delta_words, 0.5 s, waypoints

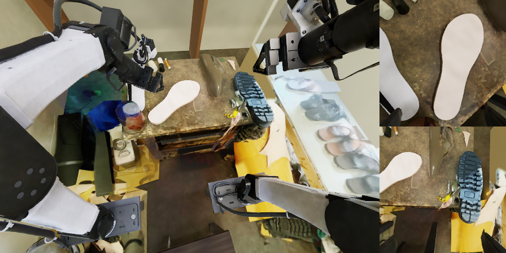R 229 240 281, -9 87 48, 98 -2 21, 92. L -105 417 352, 35 87 34, 89 -19 -42, 92. Camera 557, 8 91 42, 100 -9 0

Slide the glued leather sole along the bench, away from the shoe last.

L right 93 down 67 away 92 tipaway 3 cw 21 tipright 8
